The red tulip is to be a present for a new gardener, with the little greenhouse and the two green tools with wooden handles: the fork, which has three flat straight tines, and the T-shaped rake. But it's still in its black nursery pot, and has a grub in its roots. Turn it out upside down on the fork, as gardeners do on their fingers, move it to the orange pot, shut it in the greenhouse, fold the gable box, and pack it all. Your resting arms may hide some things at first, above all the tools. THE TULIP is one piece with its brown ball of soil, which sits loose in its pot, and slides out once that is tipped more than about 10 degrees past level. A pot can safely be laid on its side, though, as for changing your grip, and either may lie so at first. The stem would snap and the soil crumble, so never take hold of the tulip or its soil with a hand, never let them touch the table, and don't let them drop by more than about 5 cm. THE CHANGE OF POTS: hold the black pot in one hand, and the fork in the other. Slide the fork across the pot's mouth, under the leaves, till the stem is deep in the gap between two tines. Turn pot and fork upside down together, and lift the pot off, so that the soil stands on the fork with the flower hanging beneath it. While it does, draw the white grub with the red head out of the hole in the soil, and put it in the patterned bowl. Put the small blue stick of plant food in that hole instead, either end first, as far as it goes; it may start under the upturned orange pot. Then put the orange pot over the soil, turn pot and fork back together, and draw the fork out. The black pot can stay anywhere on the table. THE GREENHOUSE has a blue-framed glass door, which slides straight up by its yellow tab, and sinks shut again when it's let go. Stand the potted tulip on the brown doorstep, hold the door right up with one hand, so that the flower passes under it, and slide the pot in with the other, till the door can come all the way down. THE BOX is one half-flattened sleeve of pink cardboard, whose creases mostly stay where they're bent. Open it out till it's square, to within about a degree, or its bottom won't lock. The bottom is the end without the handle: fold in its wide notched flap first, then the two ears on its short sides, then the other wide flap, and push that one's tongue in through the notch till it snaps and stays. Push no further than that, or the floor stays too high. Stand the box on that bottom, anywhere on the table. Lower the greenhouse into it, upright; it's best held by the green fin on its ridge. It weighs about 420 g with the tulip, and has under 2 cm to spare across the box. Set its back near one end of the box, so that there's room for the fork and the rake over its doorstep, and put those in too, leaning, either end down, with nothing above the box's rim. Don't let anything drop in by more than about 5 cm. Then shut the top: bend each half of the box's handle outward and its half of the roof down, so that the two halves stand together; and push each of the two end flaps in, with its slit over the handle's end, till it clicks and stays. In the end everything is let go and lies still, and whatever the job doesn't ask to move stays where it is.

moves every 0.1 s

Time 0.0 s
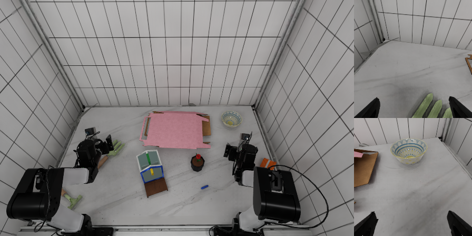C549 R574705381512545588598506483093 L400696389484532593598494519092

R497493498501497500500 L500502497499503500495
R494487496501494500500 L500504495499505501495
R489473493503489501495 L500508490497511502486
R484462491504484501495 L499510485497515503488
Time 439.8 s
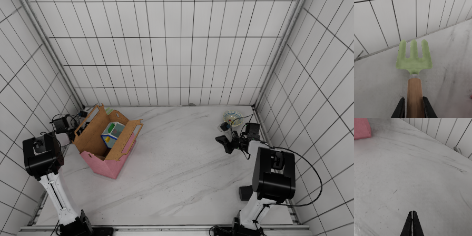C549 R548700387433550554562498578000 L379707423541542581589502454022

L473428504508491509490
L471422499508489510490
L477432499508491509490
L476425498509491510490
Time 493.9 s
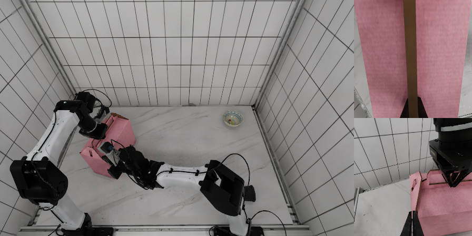C549 R423668345412525540541502591000 L413676375507597523596500471006

R501498502
R501498502
R501498502
R501498502
R501498502
R501498502
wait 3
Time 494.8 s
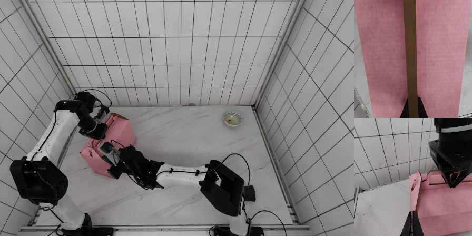C549 R423668345412525540541501591000 L413676375507597523596500471006

hold
hold
R505499498500499499514 L500501500500500500524
R510499497500499499513 L500501499500500500524
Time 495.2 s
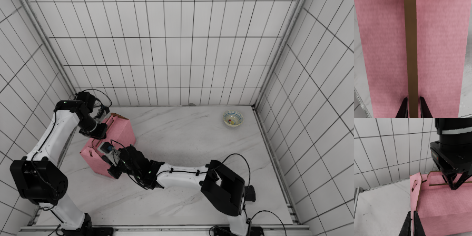C549 R423667344411524539540500591008 L413676376507597524596501471021

R522501493500500499540 L499497498500500499515
R532504490499500499533 L499494495500500499500
R537505489499500499540 L499485493502501499500
R537501490500500500535 L498477490503501498500
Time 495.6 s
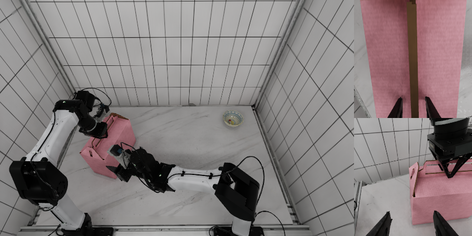C549 R434667341412526539541500591063 L413674377507596527596501471029

R528498492500500501537 L497468486505501498500
R520499494500499501520 L496465482505500498500
R509501497500499501508 L494466473505501497523
R503506499 L493470469505501497523
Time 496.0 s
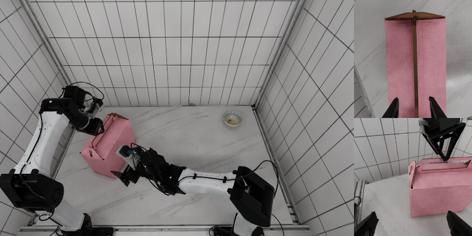C549 R441665339411525539540500591091 L411661374509592538596502471045

R500507499 L494481471503501497512
R499506499 L496488472502501497529
R499506500 L498497474499502497528
R499506500 L497503475498502497515
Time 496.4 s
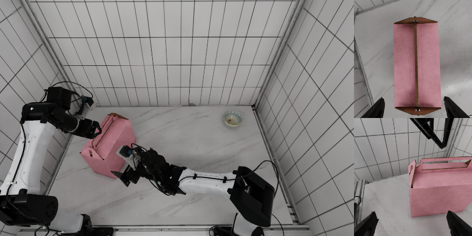C549 R441665339411525539540501592091 L409652368511588547596503472079

R499506500 L497504478498502498500
R499506500 L498504480498501498500
R499506500 L500505484497501498500
R499506500 L500507486496501498513
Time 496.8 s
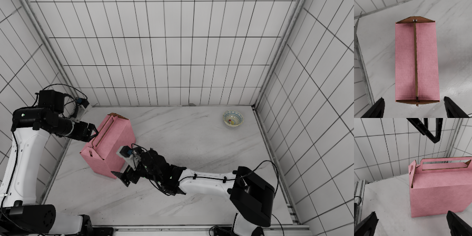C549 R441665339411524539540501592091 L408650364512586550596503471082

R499505500 L499508487496501498513
R499505500 L499509485496501498507
R499505500 L499507484497501498500
R499505500 L500507486496501498500
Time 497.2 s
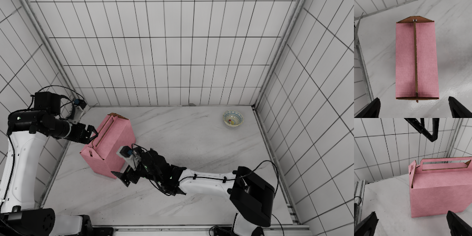C549 R441665339411524539540501592091 L407648362513584552596503471091

R499505500 L500509489496501499500
R499505500 L501511492494501499500
R499505500 L501512492494501499500
R499505500 L501512493494501499500
R499505500 L501512493494501499500
